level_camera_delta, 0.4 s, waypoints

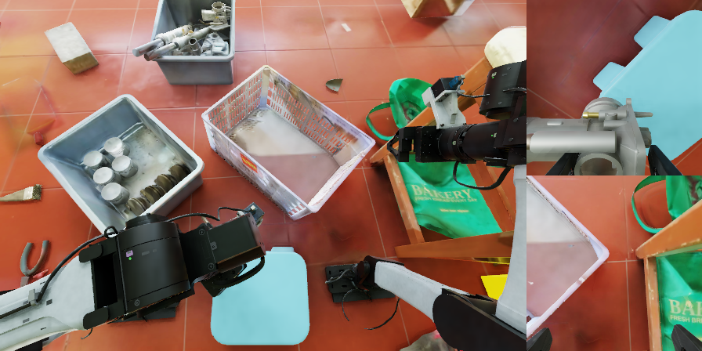R 344 410 241, -2 89 46, 100 -1 5, 95. L -61 472 15, 15 99 8, 69 -5 -72, 57. Camera 709, 4 93 37, 100 -4 0

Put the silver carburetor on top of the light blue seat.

R500500500 L565509436504493500459
